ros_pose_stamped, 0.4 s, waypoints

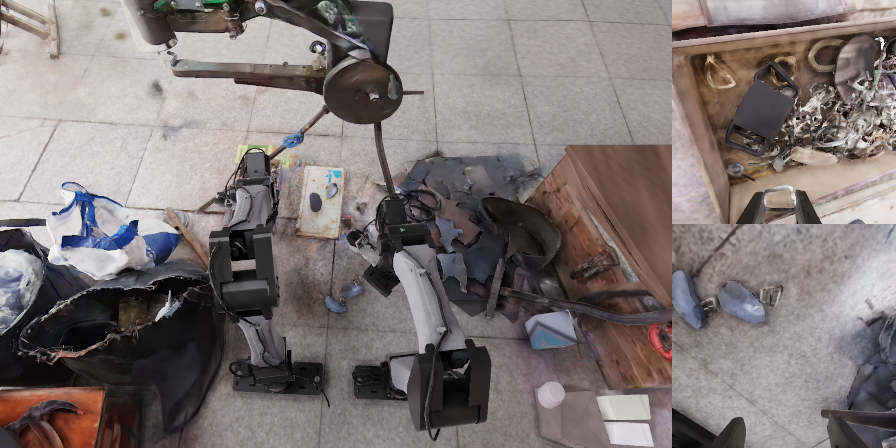R 212 -93 122, 8 3 -100, 76 -65 4, 53. L 395 214 62, 30 12 -95, 95 -14 29, 21. Camera -96 10 965, 46 1 -89, 5 -100 1
right_pose: {position: {x: 0.2121, y: -0.0935, z: 0.1217}, orientation: {x: 0.908, y: 0.417, z: 0.043, w: 0.003}}
right_gripper: {position: 0.0528}
left_pose: {position: {x: 0.3948, y: 0.2137, z: 0.0615}, orientation: {x: 0.738, y: 0.655, z: 0.155, w: 0.058}}
left_gripper: {position: 0.0207}

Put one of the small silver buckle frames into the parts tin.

right_pose: {position: {x: 0.2126, y: -0.0615, z: 0.0898}, orientation: {x: 0.813, y: 0.582, z: 0.019, w: 0.004}}
right_gripper: {position: 0.0519}
left_pose: {position: {x: 0.4101, y: 0.2154, z: 0.0487}, orientation: {x: 0.741, y: 0.646, z: 0.165, w: 0.076}}
left_gripper: {position: 0.0316}
